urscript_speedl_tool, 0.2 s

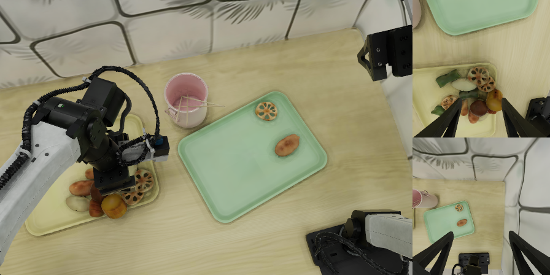R 301 492 309, -10 88 47, 97 -2 24, 94. L -163 707 150, 20 97 -13, 24 -18 -96, 65. Camera 797, 0 95 31, 100 0 0

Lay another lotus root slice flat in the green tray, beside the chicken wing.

speedl(in_tool([0.000, 0.000, 0.000, 0.00, 0.00, 0.00]), a=5) # right
rq_move(0) # right
speedl(in_tool([0.013, -0.017, 0.049, 0.08, 0.00, 0.11]), a=5) # left
rq_move(79) # left
